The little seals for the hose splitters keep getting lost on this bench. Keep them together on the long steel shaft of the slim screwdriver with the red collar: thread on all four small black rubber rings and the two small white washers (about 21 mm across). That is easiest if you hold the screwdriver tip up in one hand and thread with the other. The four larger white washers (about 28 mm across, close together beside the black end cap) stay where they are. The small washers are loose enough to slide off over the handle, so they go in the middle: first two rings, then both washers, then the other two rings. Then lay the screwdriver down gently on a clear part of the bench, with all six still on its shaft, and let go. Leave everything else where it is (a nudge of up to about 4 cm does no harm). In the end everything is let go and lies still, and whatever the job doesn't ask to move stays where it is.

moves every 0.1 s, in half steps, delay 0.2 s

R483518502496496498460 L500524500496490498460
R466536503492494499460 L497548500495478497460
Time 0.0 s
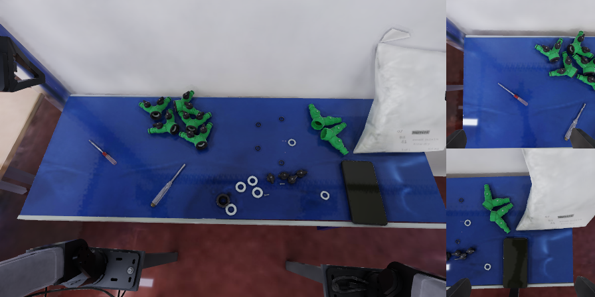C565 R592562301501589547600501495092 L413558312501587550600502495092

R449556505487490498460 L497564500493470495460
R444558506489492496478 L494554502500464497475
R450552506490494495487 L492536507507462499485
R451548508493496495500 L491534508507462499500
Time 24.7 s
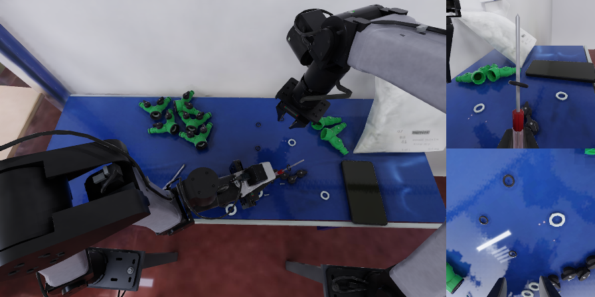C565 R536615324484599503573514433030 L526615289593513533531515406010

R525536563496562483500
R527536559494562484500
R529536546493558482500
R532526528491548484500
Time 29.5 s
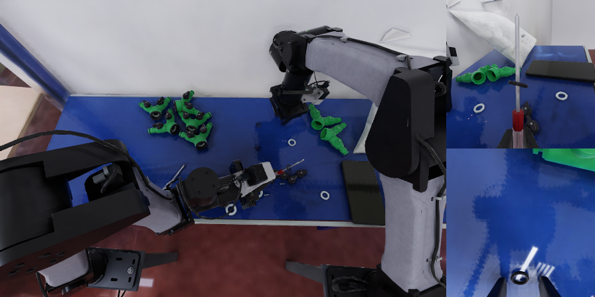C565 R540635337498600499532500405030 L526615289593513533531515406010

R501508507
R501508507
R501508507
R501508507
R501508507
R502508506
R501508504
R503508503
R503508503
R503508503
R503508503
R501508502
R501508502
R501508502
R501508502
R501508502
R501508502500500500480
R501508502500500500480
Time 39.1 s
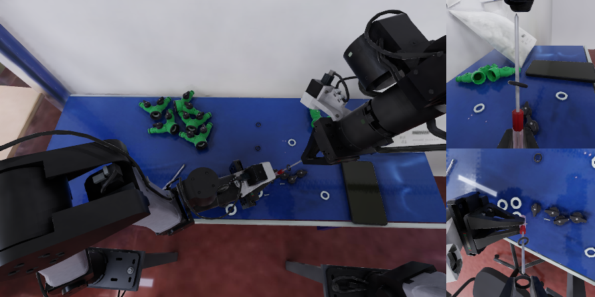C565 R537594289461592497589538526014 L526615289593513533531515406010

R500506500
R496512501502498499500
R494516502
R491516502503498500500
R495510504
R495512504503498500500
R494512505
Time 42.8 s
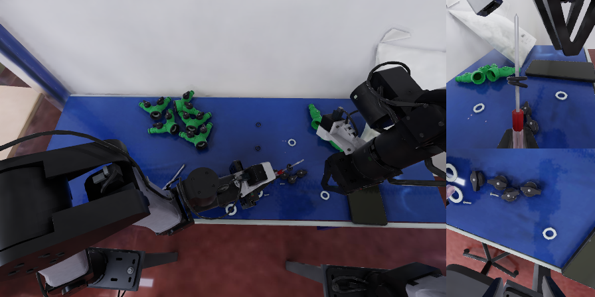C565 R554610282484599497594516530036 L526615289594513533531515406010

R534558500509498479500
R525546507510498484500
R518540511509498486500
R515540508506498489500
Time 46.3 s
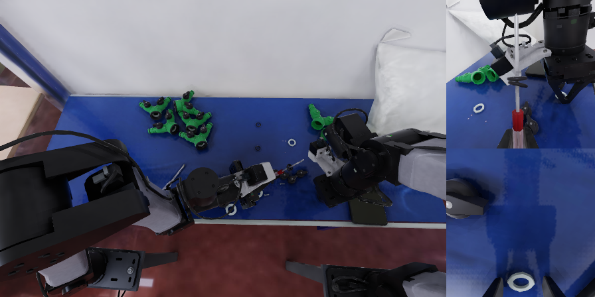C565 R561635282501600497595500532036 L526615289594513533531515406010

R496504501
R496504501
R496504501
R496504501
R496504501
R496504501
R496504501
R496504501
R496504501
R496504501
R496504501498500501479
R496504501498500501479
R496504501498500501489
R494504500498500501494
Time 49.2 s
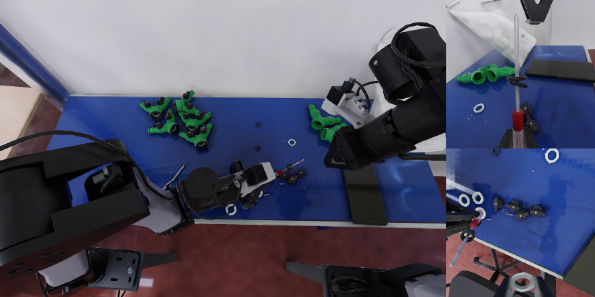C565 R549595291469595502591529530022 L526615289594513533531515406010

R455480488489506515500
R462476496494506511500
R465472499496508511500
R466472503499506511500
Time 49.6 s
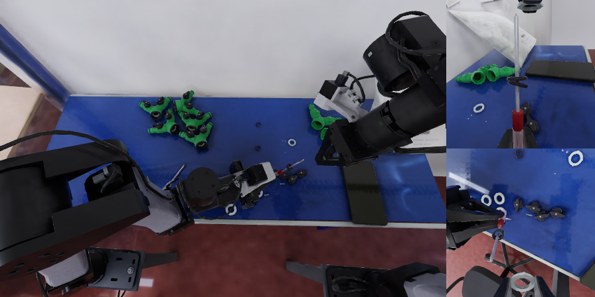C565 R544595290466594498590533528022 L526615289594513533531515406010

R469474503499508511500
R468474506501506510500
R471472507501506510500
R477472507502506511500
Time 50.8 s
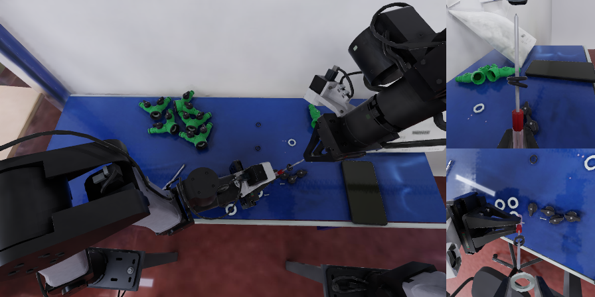C565 R538592291462593497589537525022 L526615289594513533531515406010

R500496497
R500496497
R502496499
hold
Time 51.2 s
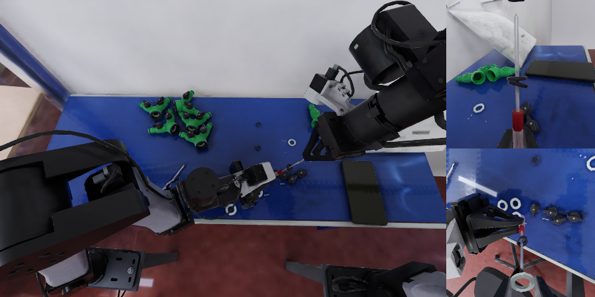C565 R538592290461592497589538525022 L526615289594513533531515406010

hold
hold
hold
hold
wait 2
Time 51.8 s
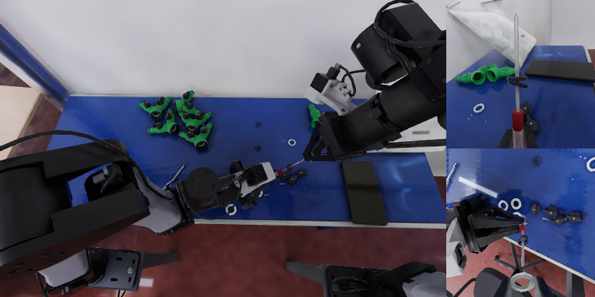C565 R538591290461592498589538525022 L526615289594513533531515406010

R499506498
R496512498499498498500
R495518497
R495522494
R497522497
R500520497
R502516499
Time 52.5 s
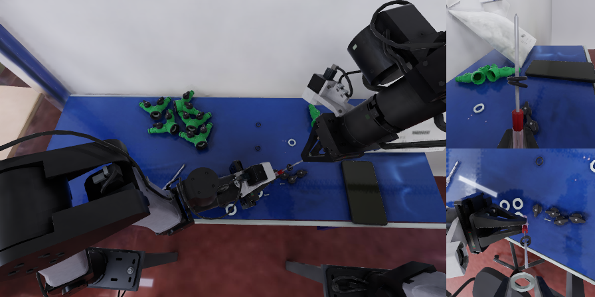C565 R537592290461592498588538527022 L526615289594513533531515406010

R503516497
R503516497
R502516496
R503512497
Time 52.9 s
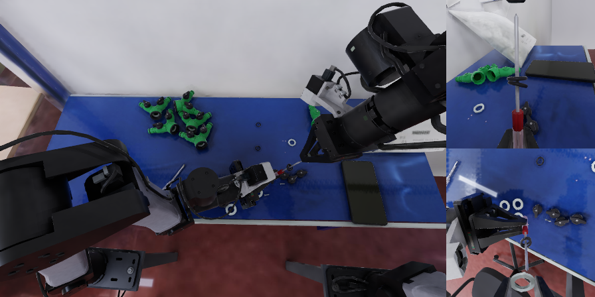C565 R537593290461592498588538527022 L526615289594513533531515406010

R502508499
R503504500
hold
hold
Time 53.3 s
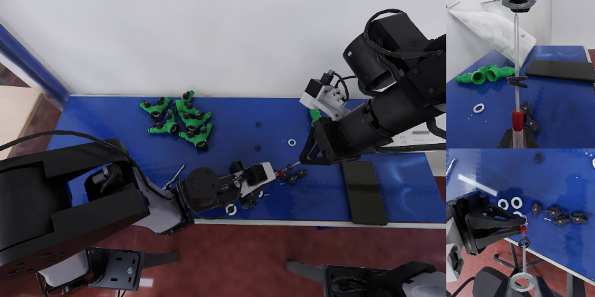C565 R537594289461592497589538526022 L526615289594513533531515406010

hold
R500506503500498500500
R498512504
R495518504502496499500
R494520502
R491520502503496500500
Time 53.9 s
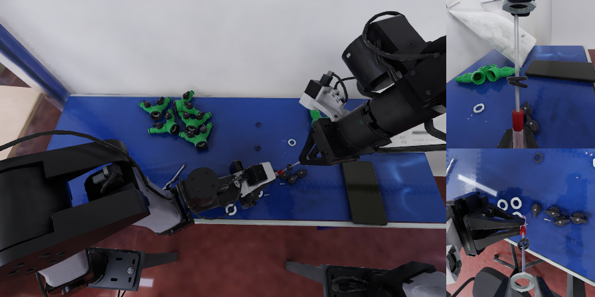C565 R537595290461592497589538526022 L526615289594513533531515406010

R491518505
R492518507503496500500
R492514507504496502500
R495510504
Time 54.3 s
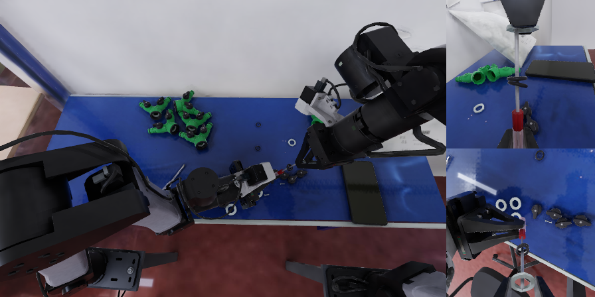C565 R536598289461592497588538528022 L526615289594513533531515406010

R497506503
R497502503
R497500503
hold
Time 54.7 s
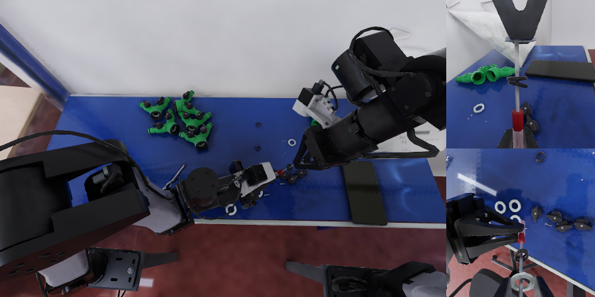C565 R535600290461592497588538528022 L526615289594513533531515406010

hold
hold
R500500500500498500515
R500498500500498500515
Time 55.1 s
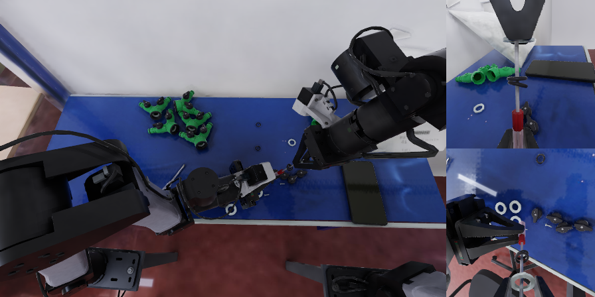C565 R535600290461592497588538528022 L526615289594513533531515406010

R508476501500498500511
R520452501
R528446532502494493500
R533452556502492485500
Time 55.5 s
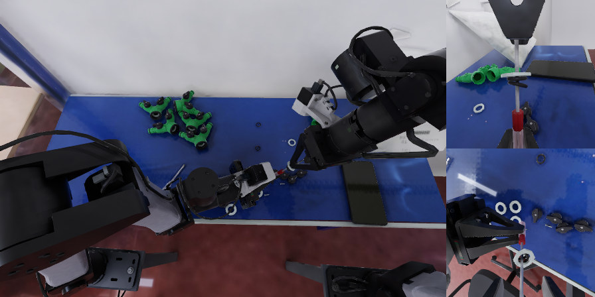C565 R535598290461592498587538530036 L526615289594513533531515406010

R533478556497492479500
R534528548492490473500
R534558539491490471500
R534572545495490470500
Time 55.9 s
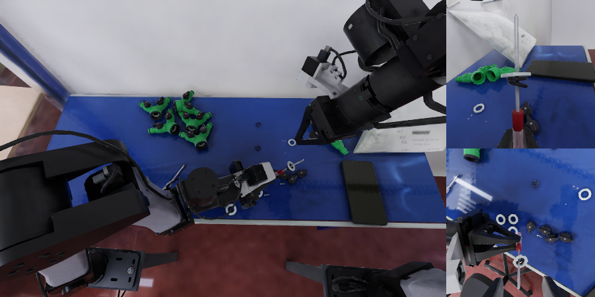C565 R537591300465594501588532535036 L526615289594513533531515406010

R528554539499494477500
R525556544504494478500
R522564550506492476500
R522584555503492473500
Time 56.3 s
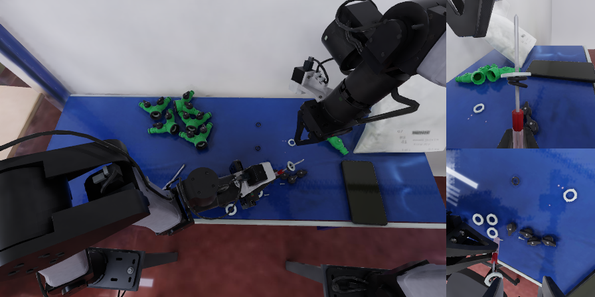C565 R540600304475597497589524539036 L526615289594513533531515406010

R520578544500494476500
R521580543502494477500
R521580545503492476500
R519586547502490475500
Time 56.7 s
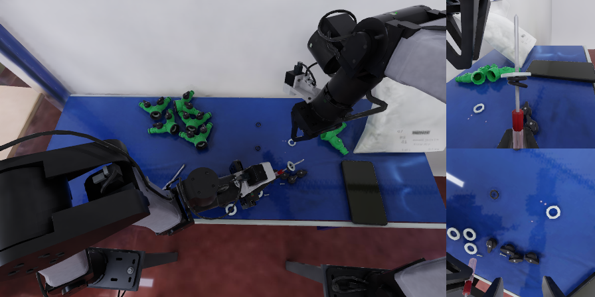C565 R542609311484599499589515542036 L526615289594513533531515406010

R517578538502492477500
R515570529501492480500
R514560519502494485500
R513560515499496487500
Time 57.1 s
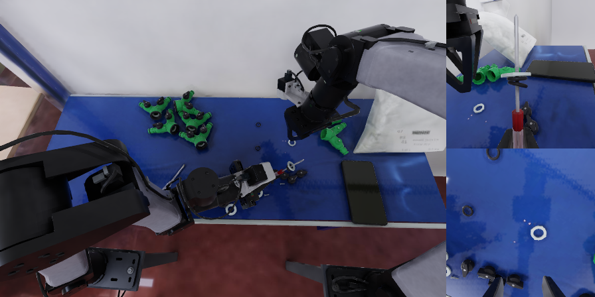C565 R543619317492600501589507546036 L526615289594513533531515406010

R514560509497498487500
R512554511496498490500
R511548506496498490500
R512544505496498490500
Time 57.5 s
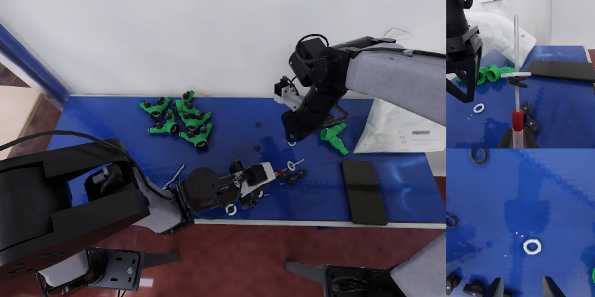C565 R543625319495600501588504547036 L526615289594513533531515406010

R513542502496498490500
R513542502495498488500
R511544501494500490500
R511538498494500490500
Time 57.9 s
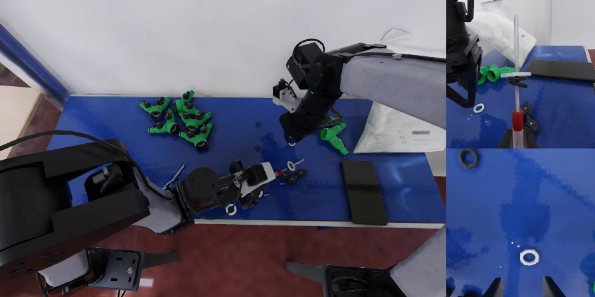C565 R543627320496600502588502548036 L526615289594513533531515406010

R511532498495500491500
R512526495495500491500
R512524495493500492500
R512524492493500492500
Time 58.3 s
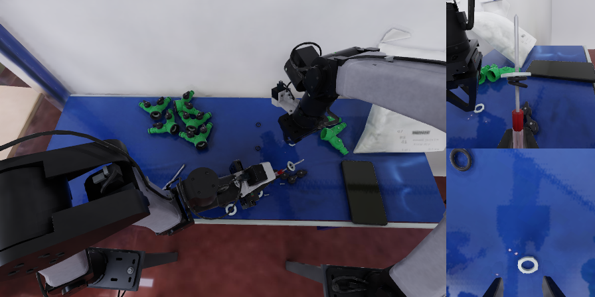C565 R543629321497600503588502548036 L526615289594513533531515406010

R512524492493500492500
R510522494495500494500
R507514496496500495500
R504506499
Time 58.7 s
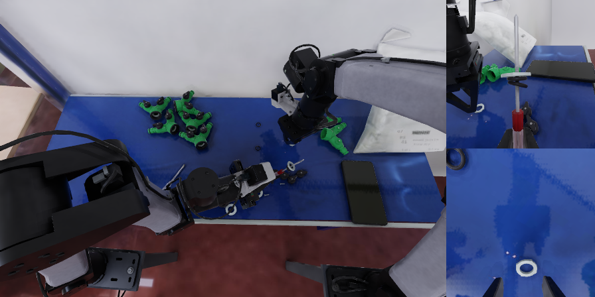C565 R544631320499600501588501548036 L526615289594513533531515406010

hold
hold
hold
R503504500
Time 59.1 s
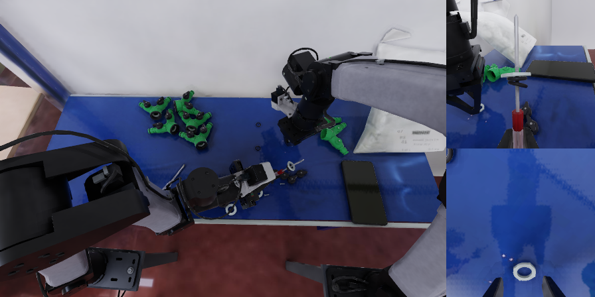C565 R545632320500600501587500549036 L526615289594513533531515406010

R504508502
R504512502497502500500
R503516500
R503516500
R501514502497502500500
R501512502
R502512499
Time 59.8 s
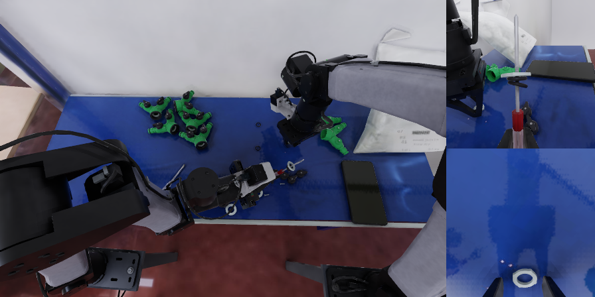C565 R545635320500600499587500549036 L526615289594513533531515406010

R501506502
R501506502
R501506502
R501506502
R501506502
R501506502
R501506502
R501506502
R501506502
R501506502
R503506503
R501506502
R502506499
R500506497
R500506497497500500479
R500506497497500500479
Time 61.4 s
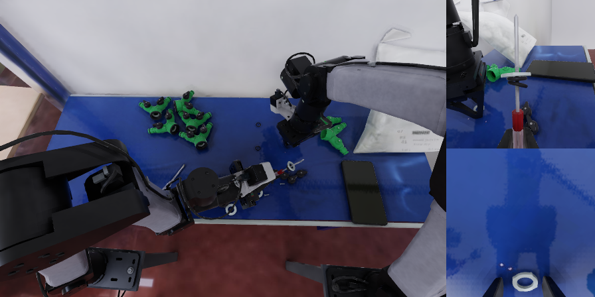C565 R545635320501600498587500549036 L526615289594513533531515406010

R497506497497500500488
R497506497497500503495
R497506497497500503495
R497506497498500501495
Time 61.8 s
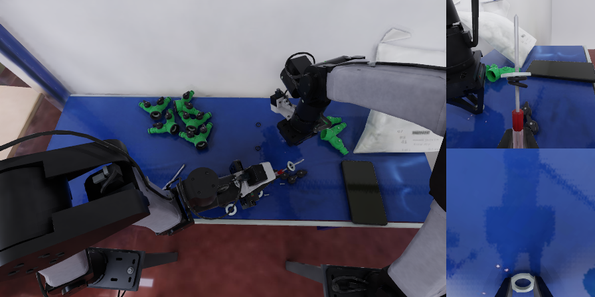C565 R545635320502600499587499549020 L526615289594513533531515406010

R496482495498500501505
R496458495
R494418484497506508500
R492378473496510517500
R486348454497516530500
R489362460501516526500
R488350450503522531500
